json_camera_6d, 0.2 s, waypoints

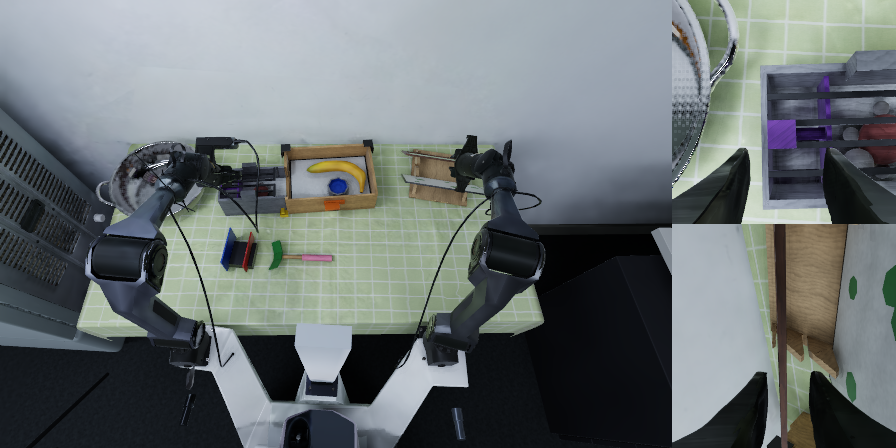R 326 -165 960, -6 -21 97, -15 97 20, 21. L -313 -123 950, -4 -1 100, 100 -2 4, 39. Camera 938, 2 -46 -89
{"right": {"position": [0.326, -0.165, 0.960], "rotation": [0.987, 0.129, 0.092, -0.146, 0.968, 0.203], "gripper": 0.021}, "left": {"position": [-0.313, -0.123, 0.950], "rotation": [-0.021, -1.000, -0.006, 0.999, -0.022, 0.038], "gripper": 0.039}}

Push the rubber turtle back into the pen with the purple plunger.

{"right": {"position": [0.326, -0.165, 0.960], "rotation": [0.987, 0.131, 0.094, -0.148, 0.968, 0.203], "gripper": 0.020}, "left": {"position": [-0.317, -0.134, 0.950], "rotation": [-0.042, -0.999, -0.004, 0.998, -0.042, 0.042], "gripper": 0.040}}
